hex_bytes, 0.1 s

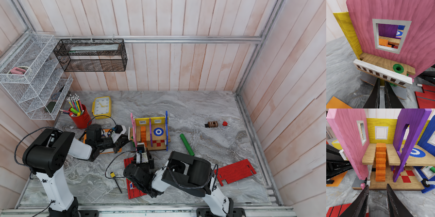R -99 824 404, -9 27 96, 100 0 10, 35. L -176 823 473, 85 33 40, 42 0 -91, 11. Camera 877, 0 77 64, 100 0 0

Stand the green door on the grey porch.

800800800800800800A0380B7F180B800800800FFF
